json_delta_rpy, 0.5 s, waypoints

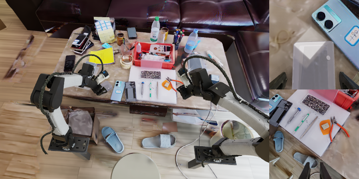R 289 -187 207, 53 36 -77, 57 -82 0, 17. L 375 279 33, 35 -40 -85, -75 -66 1, 86. Camera -198 31 944, 53 3 -85, 7 -100 1

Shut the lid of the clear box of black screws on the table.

{"right": {"rotation": {"roll": -0.1, "pitch": 0.1, "yaw": 0.0}, "grip": 0.18}, "left": {"position": {"x": -2.5, "y": 2.6, "z": -13.0}, "rotation": {"roll": 1.6, "pitch": 1.1, "yaw": 0.0}, "grip": 0.93}}
